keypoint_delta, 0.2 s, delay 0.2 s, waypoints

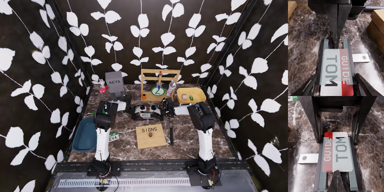R 79 859 507, -82 57 4, 5 0 100, 0. L 1 858 511, 80 60 -1, -2 1 -100, 69. Camera 873, 1 77 64, 100 -1 0

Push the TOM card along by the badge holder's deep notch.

R522500500499500500498500500 L500500499499501513499500490
